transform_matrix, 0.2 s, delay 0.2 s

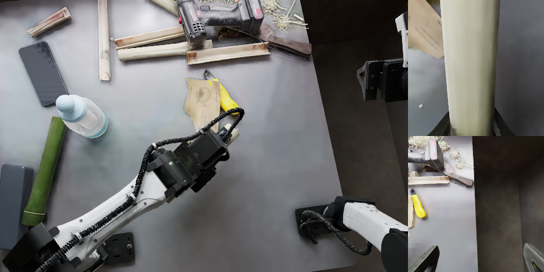R 281 -354 312, 50 0 -87, -1 -100 -1, 94. L 179 20 83, 15 -21 -97, -81 -59 0, 39. Camera 97 18 949, 17 -2 -99, -14 -99 0
right matrix: 0.866 -0.008 0.499 0.281 -0.011 -1.000 0.003 -0.354 0.499 -0.008 -0.866 0.312; gripper: 0.094
left matrix: 0.567 -0.810 0.149 0.179 -0.782 -0.586 -0.212 0.020 0.259 0.004 -0.966 0.083; gripper: 0.039

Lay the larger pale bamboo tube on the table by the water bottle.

right matrix: 0.866 -0.008 0.499 0.281 -0.011 -1.000 0.002 -0.354 0.499 -0.008 -0.866 0.312
left matrix: 0.663 -0.731 0.159 0.217 -0.710 -0.682 -0.172 0.075 0.235 0.001 -0.972 0.080; gripper: 0.027
